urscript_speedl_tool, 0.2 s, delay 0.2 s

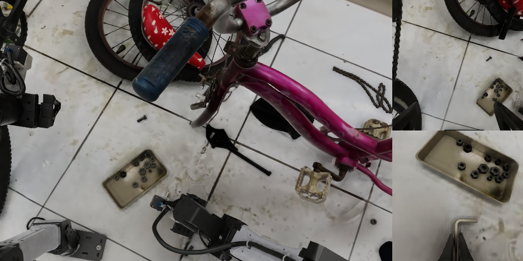R -66 932 96, -59 72 36, 40 -13 91, 5. L -341 656 281, 9 87 48, 99 -2 -16, 92. Camera 963, 0 95 32, 100 0 0

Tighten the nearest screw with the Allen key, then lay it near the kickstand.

speedl(in_tool([0.041, 0.008, -0.046, 0.01, -0.04, 0.01]), a=5) # right
rq_move(255) # right
speedl(in_tool([0.000, 0.000, 0.000, 0.00, 0.00, 0.00]), a=5) # left
rq_move(0) # left
